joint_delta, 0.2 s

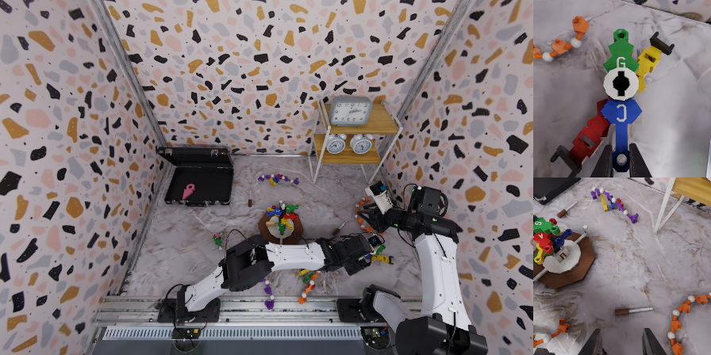R joints -20 59 59 -57 -40 -43, 258 -283 238, 62 45 -64, 59 -81 -1, 30. L joints -77 132 104 -16 -5 -5, 156 -287 86, 25 -68 -69, -93 -36 1, 15. Camera -129 62 879, 64 -2 -77, 0 -100 2

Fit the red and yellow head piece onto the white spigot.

R500500500500500500501 L500479479522476473485
